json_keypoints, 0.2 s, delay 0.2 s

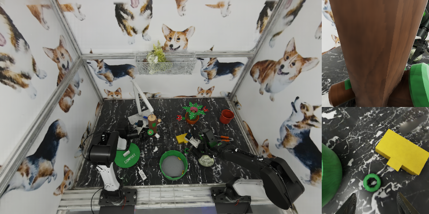R 249 -126 61, 38 44 -81, 78 -62 2, 58. L 340 119 134, 23 -97 -7, -97 -23 0, 51. Camera -129 70 893, 66 -1 -75, -2 -100 -1
{"right": {"points": [203.9, -179.1, 158.4, 218.5, -101.8, 59.8, 279.5, -150.2, 61.6]}, "left": {"points": [312.0, 235.6, 142.1, 305.2, 110.9, 134.3, 374.0, 127.2, 134.2]}}

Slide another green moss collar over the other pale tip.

{"right": {"points": [198.8, -179.8, 155.1, 209.7, -102.0, 56.2, 272.0, -150.6, 56.4]}, "left": {"points": [312.0, 235.6, 142.2, 309.7, 112.0, 134.4, 369.5, 126.1, 134.1]}}
